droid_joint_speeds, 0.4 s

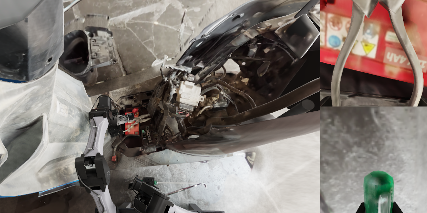R joints 66 147 50 21 6 -26, 147 84 103, 20 18 -96, 98 -1 20, 26. L joints 7 130 106 -62 11 77, 450 237 354, 7 -17 -98, -95 -33 -1, 92. Camera 216 4 1357, 33 1 -94, 3 -100 0

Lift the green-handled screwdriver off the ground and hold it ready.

[0.00, 0.00, -0.01, -0.01, 0.00, 0.00, 1.00, 0.00, 0.00, 0.00, 0.00, 0.00, 0.00, 0.04]
